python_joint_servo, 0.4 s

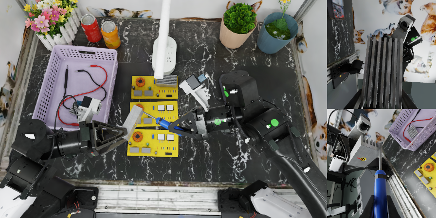R joints 30 66 67 -43 -56 22, 172 -37 305, -9 92 -39, 53 -29 -80, 17. L joints -24 34 34 -5 54 -86, 145 91 313, 22 -97 -5, 4 -5 100, 46. Camera -2 -3 895, 35 -1 -94, 2 -100 2
right.servo_j([0.524, 1.157, 1.168, -0.757, -0.982, 0.389])
right.gripper.move(0.017)
left.servo_j([-0.414, 0.602, 0.598, -0.096, 0.935, -1.508])
left.gripper.move(0.046)

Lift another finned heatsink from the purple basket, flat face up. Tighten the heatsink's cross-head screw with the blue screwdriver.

right.servo_j([0.530, 1.155, 1.170, -0.792, -1.100, 0.381])
right.gripper.move(0.000)
left.servo_j([-0.420, 0.605, 0.595, -0.070, 0.921, -1.502])
left.gripper.move(0.002)
